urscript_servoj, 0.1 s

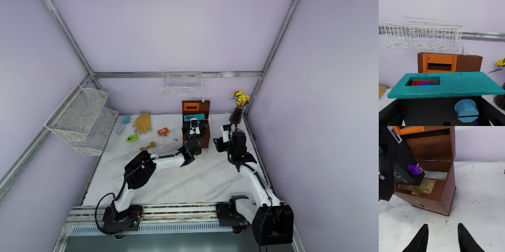R joints 2 62 43 -13 -18 1, 341 -232 209, 78 35 -51, 30 -94 -19, 39. L joints -57 125 88 50 -59 8, 423 -87 277, 99 3 11, 3 -100 6, 87. Camera -109 -49 904, 63 -2 -78, -3 -100 0
servoj([0.0380, 1.0807, 0.7480, -0.2306, -0.3224, 0.0211]) # right
rq_move(151) # right
servoj([-0.9987, 2.1865, 1.5277, 0.8739, -1.0236, 0.1355]) # left
rq_move(23) # left

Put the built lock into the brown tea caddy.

rq_move(149) # right
servoj([-1.0091, 2.2306, 1.4990, 0.8604, -0.9969, 0.1300]) # left
rq_move(132) # left
